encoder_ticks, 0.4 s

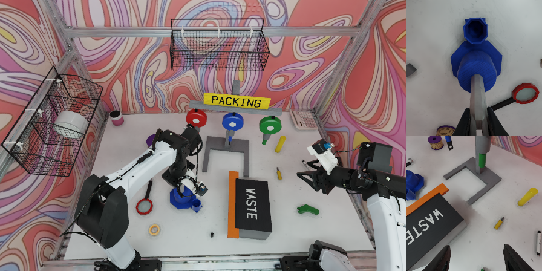R joints -19 54 59 -62 -42 -46, 237 -266 255, 60 50 -63, 64 -77 -1, 57. L joints -33 97 80 -72 -2 97, 263 141 137, 4 2 -100, -77 64 -2, 18. Camera -114 67 872, 63 -1 -78, -2 -100 0
1831,2660,2715,1344,1569,1529,57,1670,3148,2959,1229,2026,3153,18

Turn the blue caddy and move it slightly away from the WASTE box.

1831,2660,2715,1344,1569,1529,58,1666,3165,2944,1242,2032,3145,0
